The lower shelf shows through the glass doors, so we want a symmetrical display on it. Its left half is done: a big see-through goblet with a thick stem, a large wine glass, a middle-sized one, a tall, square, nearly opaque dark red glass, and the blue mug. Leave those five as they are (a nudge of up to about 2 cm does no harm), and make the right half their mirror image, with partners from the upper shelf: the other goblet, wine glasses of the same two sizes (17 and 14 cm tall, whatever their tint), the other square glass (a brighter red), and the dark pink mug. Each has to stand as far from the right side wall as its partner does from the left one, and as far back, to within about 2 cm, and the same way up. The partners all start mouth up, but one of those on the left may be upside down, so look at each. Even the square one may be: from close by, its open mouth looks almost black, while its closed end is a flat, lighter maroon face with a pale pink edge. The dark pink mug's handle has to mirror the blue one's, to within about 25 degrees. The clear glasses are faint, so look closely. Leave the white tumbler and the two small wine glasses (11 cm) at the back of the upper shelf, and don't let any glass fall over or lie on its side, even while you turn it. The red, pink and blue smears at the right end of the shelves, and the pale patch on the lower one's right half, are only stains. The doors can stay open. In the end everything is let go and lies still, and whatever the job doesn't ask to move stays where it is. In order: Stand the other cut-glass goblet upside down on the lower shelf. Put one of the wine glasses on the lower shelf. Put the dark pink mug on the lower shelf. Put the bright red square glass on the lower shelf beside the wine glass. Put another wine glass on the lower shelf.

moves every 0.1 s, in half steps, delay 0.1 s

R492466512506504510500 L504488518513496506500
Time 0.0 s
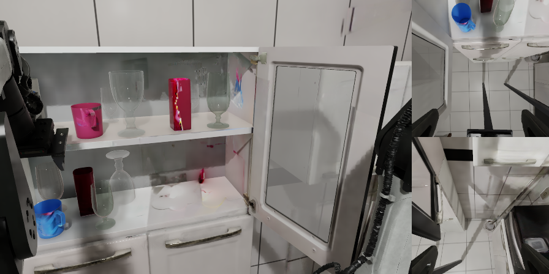C517 R621576380477554581596501526094 L420555368488590542595499530094

R484432527512510518500 L505474536528490510500
R481394540516514525500 L518458550544488514500
R476364551519516528500 L530438558558486516500
R472344557524518527500 L539422562566486518500
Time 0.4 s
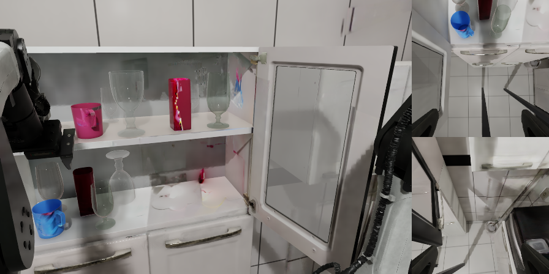C517 R622570383478551583597505523094 L422556373485586549595499531094

R470336556525520530500 L538418566570486517500
R474330557527518524500 L537416570571484515500
R482328559528516518500 L537414570571484513500
R480330559530514519500 L539408571573484513500
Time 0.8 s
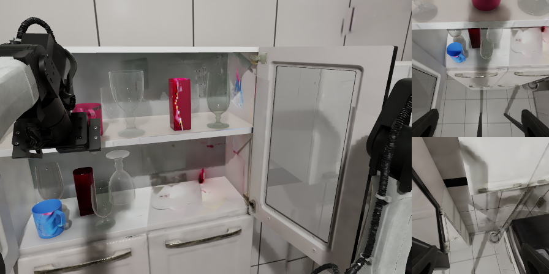C517 R620546394482540590598512515094 L433550382479567571595499530094

R477330556530512519500 L537402570575484512500
R469328552531510517500 L536402574575484512500
R464324550531508515500 L535400576575484512500
R458328547529508514500 L538400583575486512500
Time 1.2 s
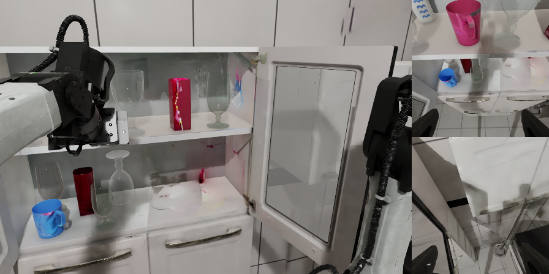C517 R618524403485529594598519510094 L443545394474544586596499529094

R457330544528510512500 L540404590573490513500
R452334541529510508500 L535416607569492514500
R450340538529512506500 L534424613564494515500
R434350528528510503500 L517416612557496511500
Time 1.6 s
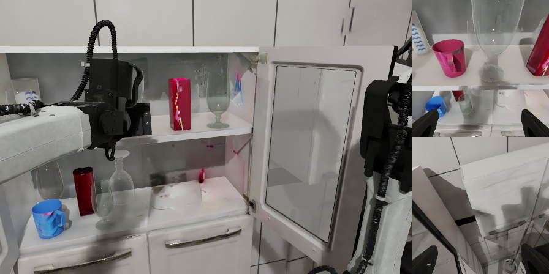C517 R611503411485517597596526510094 L450540411471519594595498530094

R417350517532508498500 L506410607549498509500
R398366503531506492500 L494414585538498504500
R386382492530506487500 L489414565532500503500
R379400480527506484500 L490436530523500500500
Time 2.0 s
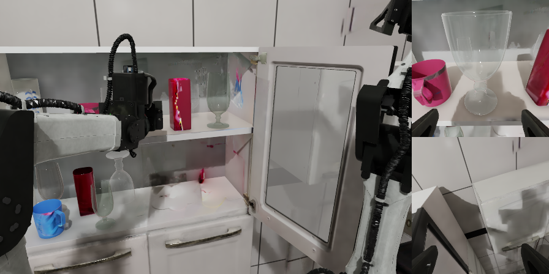C517 R596488415482508598595527515094 L451538427469507595595498531094

R377414473524506482500 L500460508515502500500
R383438473518506480500 L504470501510502501500
R391456473513506483500 L504470501510502501500
R399474477511506482500 L504470501510502501500
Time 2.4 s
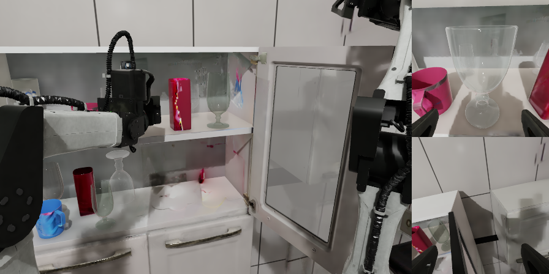C517 R572481414475504597595520523094 L450537428468506595595498532094

R404480480513508481500 L504470501510502501500
R402474478522508481500 L504470501510502501500
R406466479529508483500 L504470501510502501500
R410466482533506486500 L504472501508502500500
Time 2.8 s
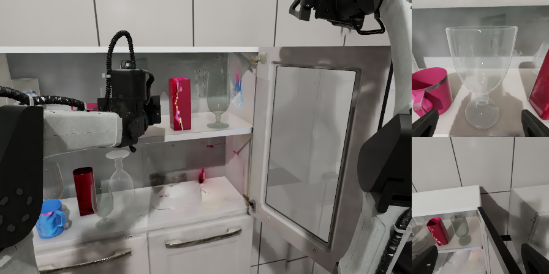C517 R548484411465506593593513534094 L450536428468505595595498532094

R413466483535506493500 L502474501508502500500
R421474485532504496500 L502478501506502500500
R428478485531502502500 L502486501
R452472487528502503500 L504492501
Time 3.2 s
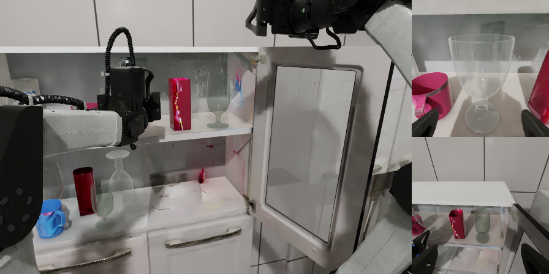C517 R526490408454506589589505546094 L450534428469502595595497531094

R466468487525502507500
R492456492523504508500
R503454490518504509500
R515450492518506511500 L500504500
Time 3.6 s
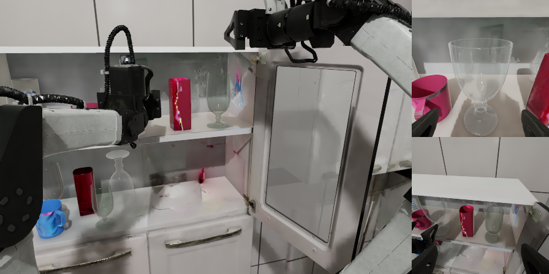C517 R519494407451507587587503549094 L450533428469501595595496531094

R515450492518506511500
R515450492518506511500 L500504500
R515450492518506511500
R515450492518506511500
R515450492518506511500
R513452491518504511500
R511458489516502509500
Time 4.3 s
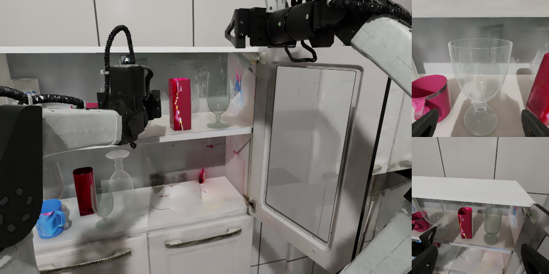C517 R520492408452504588588503547094 L450533428469501595595496531094

R507468489512502508500
R503482495507500504500
hold
R497508505
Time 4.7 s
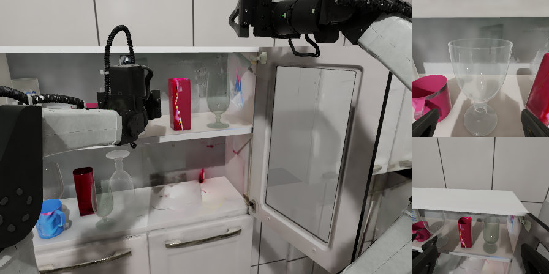C517 R522487406453495588588504547094 L450533428469501595595496531094

R497510505
R497510505
R497510505
R497510505
R495510505
R495510505
R495510503
R497510503
R498508501
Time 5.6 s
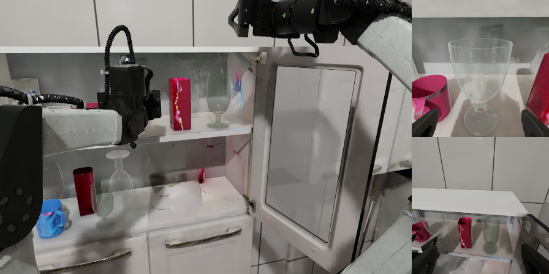C517 R521487406453496588588503547094 L450533428469501595595496531094

R499506502
R500504500
R500504500
hold
L495500528
L488496553502502501500
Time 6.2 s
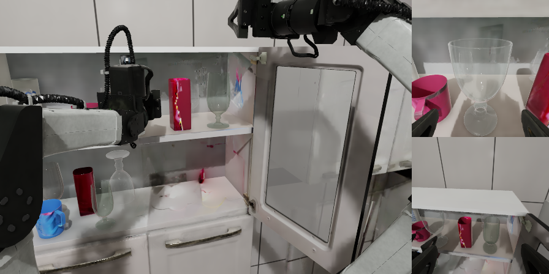C517 R521487406453496588588503547094 L450533428469501595595496531094

L490496551
L485498550499502502500
L486492544
L486486546
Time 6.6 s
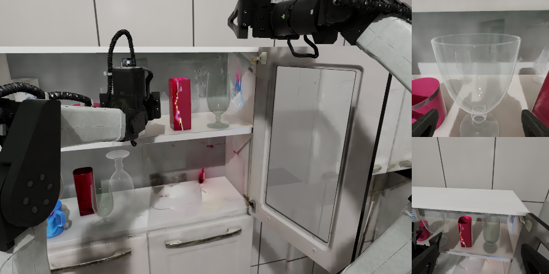C517 R521488406453497588588503547094 L448534437470502595595497530094

L487494540
L491502535
L492500529499500502500
L491496525
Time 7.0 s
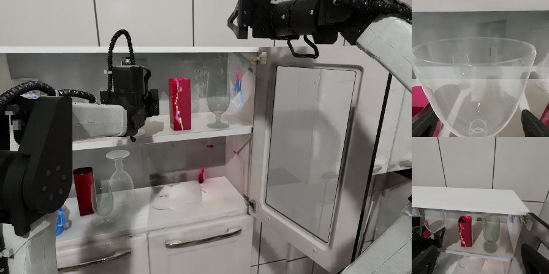C517 R521488406453497588588503547094 L447535442470503595595497530094

L490496522
L488498522498500501500
L488500522
L492498514500498500500
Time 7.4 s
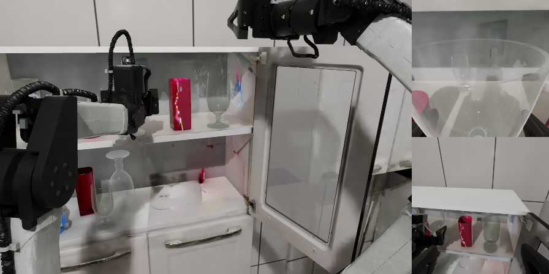C517 R521488406453497588588503547094 L446534445470503595595497531094

L496496507
L497498503
L497496503
L497496503
L497498503
L497498503
L497496503
L497496503
L497498503
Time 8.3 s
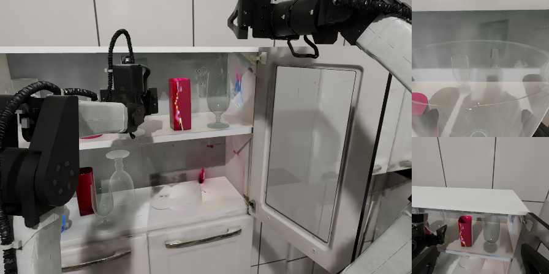C517 R521488406453497588588503547094 L446534445469503595595497531094

L497500503
L498502501
hold
hold
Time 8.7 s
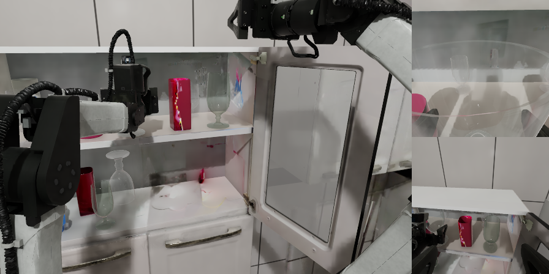C517 R521488406453497588588503547094 L446534446469503595595497531094

hold
L498498499502500501460
L498498499502500501460
L498498499502500501460
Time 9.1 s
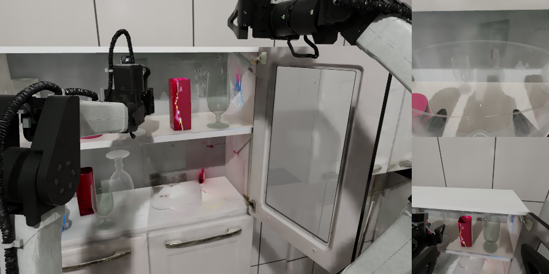C517 R521488406453497588588503547094 L445534446469503595595497531075

L500498500502500501460
L500498500502500501460
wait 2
L499468496506500500490
L498438491511502499490
L498448493508502500490
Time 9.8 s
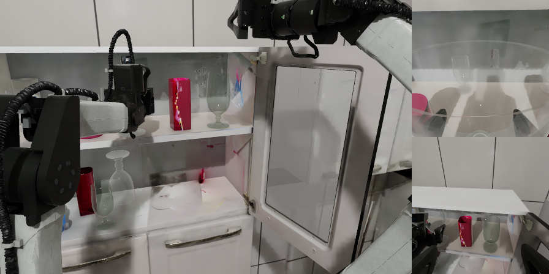C517 R521488406453497588588503547094 L445534446469503595595497531075

L500456494508502500490
L502462494510502501490
L503466497508502500490
L503472497506500500490
L502478499
L502478499
L502478499
L502478499
L502478499
L502478499
L503478497
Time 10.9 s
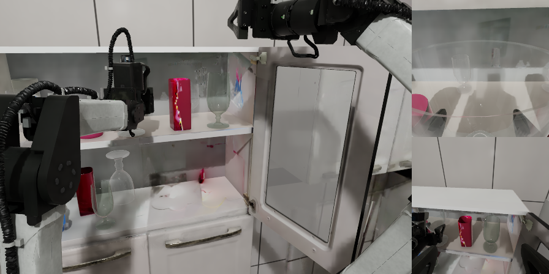C517 R521488406453497588588503547094 L445534446468504595595498532075

L503478497
L501480496
L499480496
L499480496
L501480496
L501480496
L499484496
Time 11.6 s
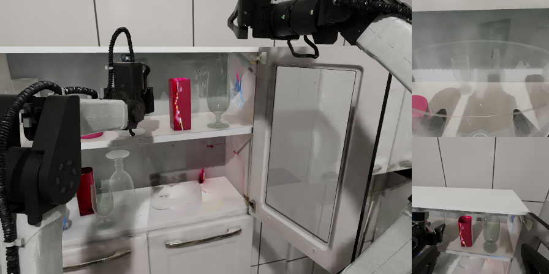C517 R521488406453497588588503547094 L445533446468504595595498532075

L499488496
L499490496
L499490496
L499492496
L499492496
L501492496
L501492496
L499492498
L499492498
L499492498
L501494496
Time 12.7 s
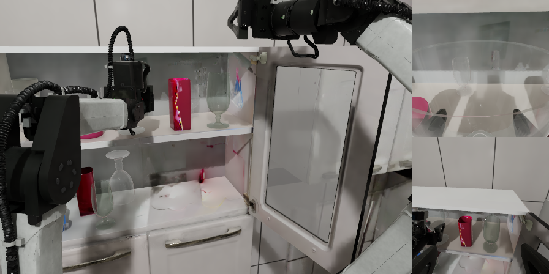C517 R521488406453497588588503547094 L445533446469503595595497532075

L501496498
L501496498
L499498498
hold
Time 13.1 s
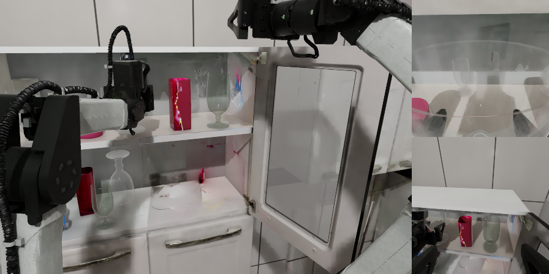C517 R521488406453497588588503547094 L445532446469502595595497532075

R491504495508490492466 L514512479493514494490
R482506489517480484466 L527528460489526487490
R479522486525472476482 L542528428485540479490
R476524481533468471500 L552524408482548474490
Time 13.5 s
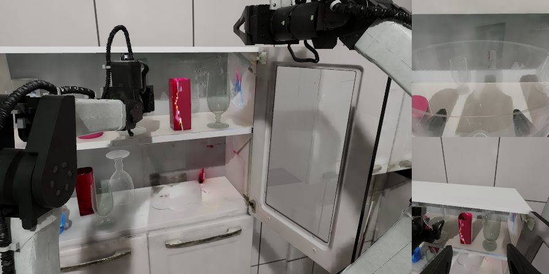C517 R520493407448500585585496552061 L448533441476504597597495524075

R476530475537464469500 L553520402484552469490
R474530474542462468500 L553522402485552465490
R474534474546462467500 L553540413484552460490
R476536475546462467500 L552558423480552459490
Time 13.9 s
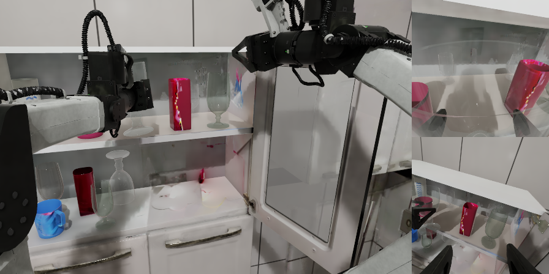C517 R519504406436501577575477562061 L454527424500504600598482501075

R476536475548462467500 L551568435478552459490
R476534473550462470500 L549568441476552458490
R477536471551462470500 L546560446480552457490
R477540471551464470500 L543550447483552456490
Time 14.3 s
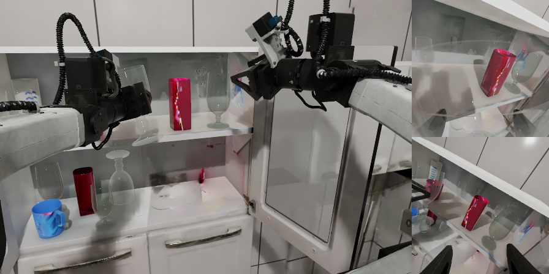C517 R518516405425501566559456568061 L459532414522506597592465481075

R479540470553464473500 L543550449483552456490
R479544470555466473500 L542546451480552457490
R482546468554466475500 L544548454478550459490
R482548466556466476500 L541552455476550458490
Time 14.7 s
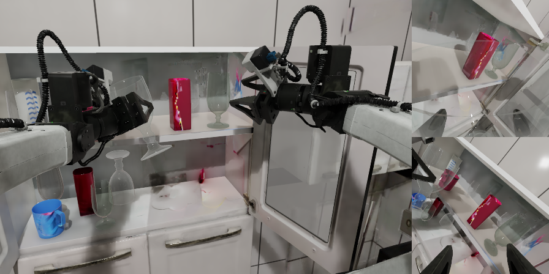C517 R517528404416501553541436565061 L462537407543506590578448466075

R483548462558468476500 L540560459472548459490
R484552460558468478500 L535568462468548458490
R484554458557468480500 L534574468463546459490
R487556457557470480500 L534582474457546459490
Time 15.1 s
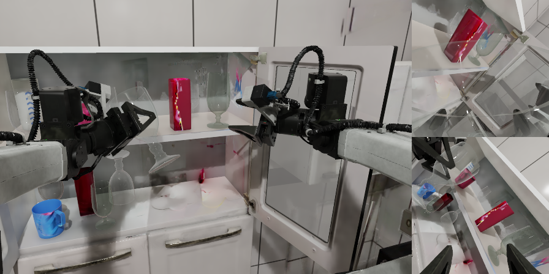C517 R515540401409500540524420554061 L466543401561504579560433457075

R487560455559470483500 L533584478455544461490
R488562453559470483500 L532592482450544462490
R488566451556470484500 L530596481445542465490
R488566453556470486500 L532594482443540466490
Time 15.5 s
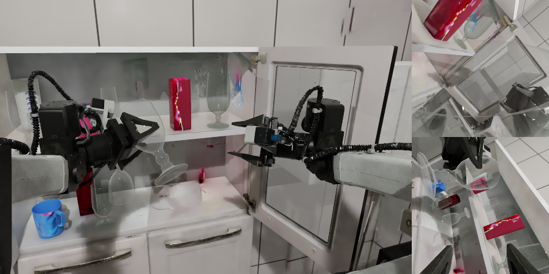C517 R514552396404501527510407537061 L471549397575502566541420456075

R484572450551468489500 L536592481441540465490
R480576451548466490500 L538594481439540467490
R470572449545464494500 L546598483434540468490
R465564445543462495500 L550596484432538469490
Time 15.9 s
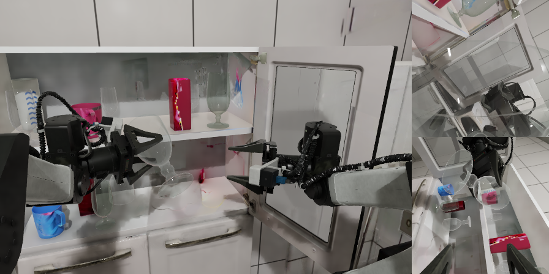C517 R512565390401502514501402517061 L475556395585501552523409464075

R456552449536460497500 L556594486429538471490
R454542456527462499500 L555594488426536474490
R456528470519470499500 L549592495430532477490
R461516477513476499500 L546590498431528479490
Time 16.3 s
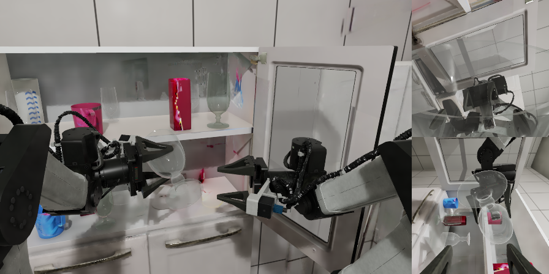C517 R505572385400502495497400504061 L483563394593500537508402480075

R476506487506488500500 L537580500438522485490
R488500499500498500500 L531572500445518489490
R493496502 L514550504458508493490
R493496502 L502534509470502496490
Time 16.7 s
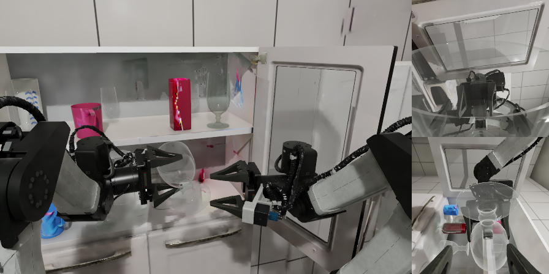C517 R503573383400503491497400501061 L487567393596500529502400492075

R494498500 L497532510474500497490
R494498500 L497534510474500497490
R494498500 L499534510472500497490
R495498503 L500536508472502497490
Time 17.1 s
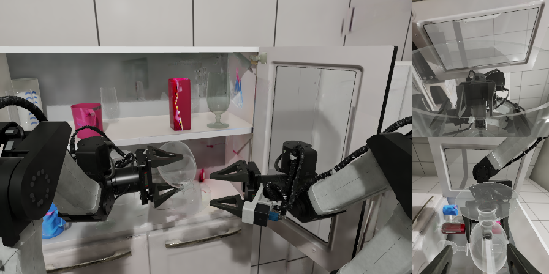C517 R502573383401503490497400501061 L487566393596499529502400491075

R497498503 L500536508469502498490
R499498504 L500538508469502498490
R499498504 L500538508469502498490
L500536508471500499490
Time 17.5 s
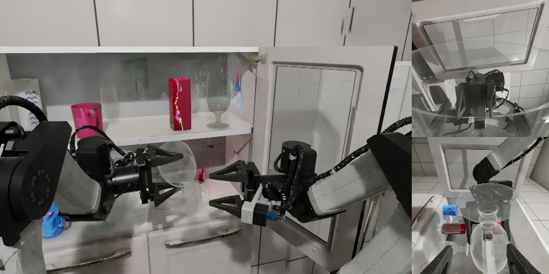C517 R502573383400503491497400501061 L487567394596500528502400493075

L501530504478500498490
L500518500486500498490
L500510500492500500490
L500506500
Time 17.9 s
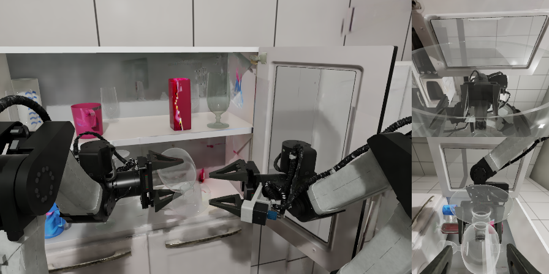C517 R502573383400502491497400501061 L487570395596502528501400503075

hold
hold
hold
L501496498
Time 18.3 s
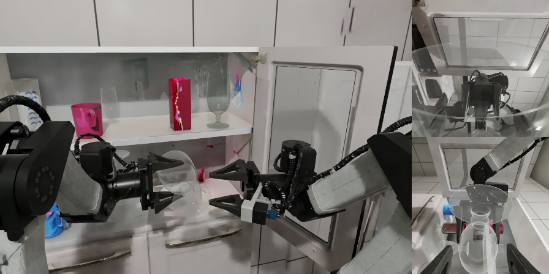C517 R502573383400503491497400502061 L487571395596502528501400506075

L501496498
L500496500
L498496499
L498496499
hold
L501496498
L501496498
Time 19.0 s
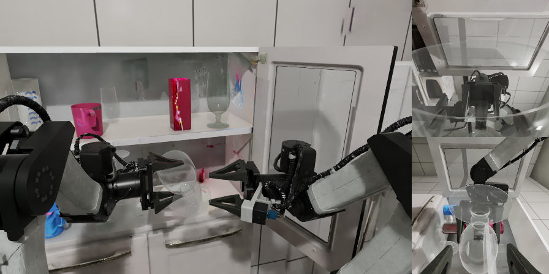C517 R502573383400503491497400502061 L487571395596502528501400505075

hold
hold
R482494499504488501500
R463488500510474503500
R449490499508470502500
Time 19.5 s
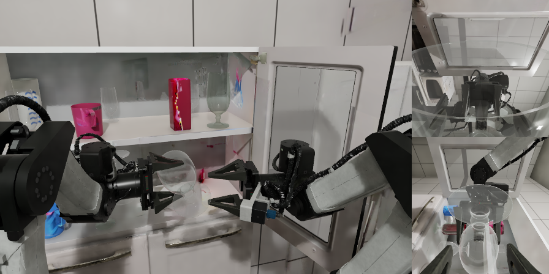C517 R499573384401503487496400503061 L487571395596502528501400505075

R453490491509472505500
R462492486511478505500
R475492487509482505500
R480492490509486505500
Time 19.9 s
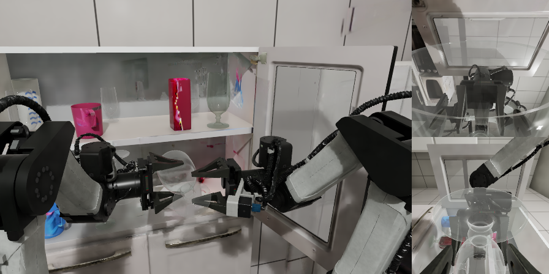C517 R491573384403503476496400503061 L487571395596502528501400505075

R484492491507486504500
R484496490505486503500
R484496490506488502500
R490494489506490502500
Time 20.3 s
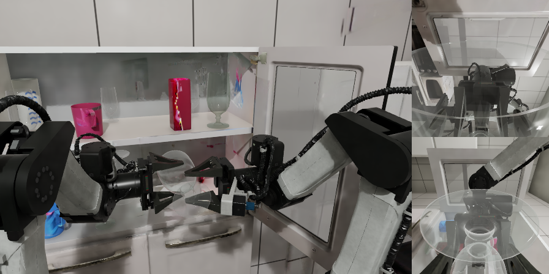C517 R488573384404502472497400502061 L487571395596502528501400505075

R496500491504494501500
R504514493498496499500
R505516491
R505514491
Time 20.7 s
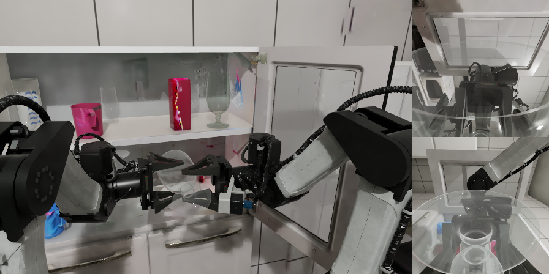C517 R487572384404502471497400502061 L487571395596502528501400505075

R505510489
R505510489
R505510489
R505510489
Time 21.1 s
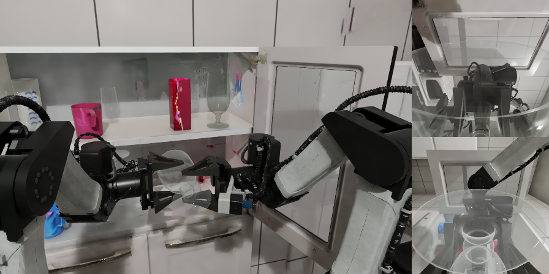C517 R487572384404502471497400502061 L487571395596502528501400505075

R505510489
R505510491
R503508495
R502504499
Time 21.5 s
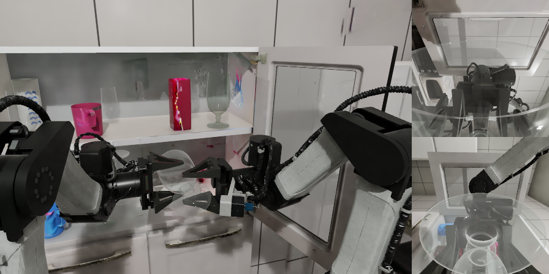C517 R488573383405502469497400501061 L487571395596502528501400505075

hold
hold
hold
R499502502500502500460
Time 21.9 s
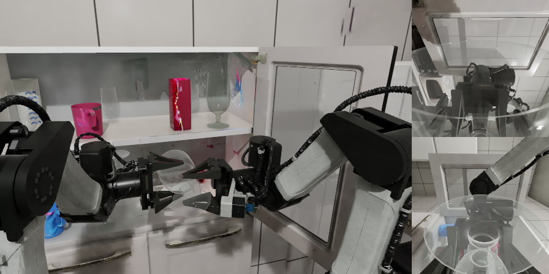C517 R488573383405502469497400501061 L487571395596502528501400505075

R499502502500502500460
R499500502500502500460
R499504502497502497476
R499504502499502498476
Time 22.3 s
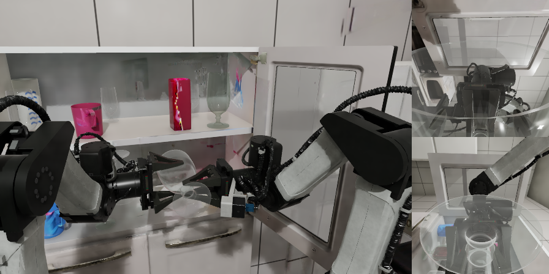C517 R488573383405502469498400501025 L487571395596502528501400504075

R500504500499500498477
hold
hold
L500500500498500499520
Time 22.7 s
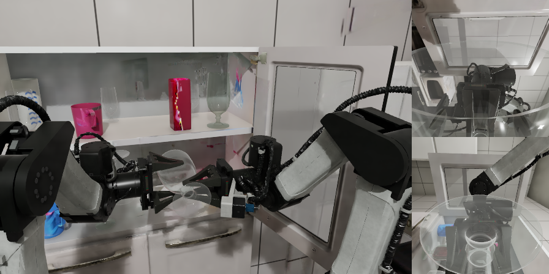C517 R488573383405502469498400501025 L487571394596502528501400503075

L500500500498500499520
L500500500498500499517
R499494502
R499492502
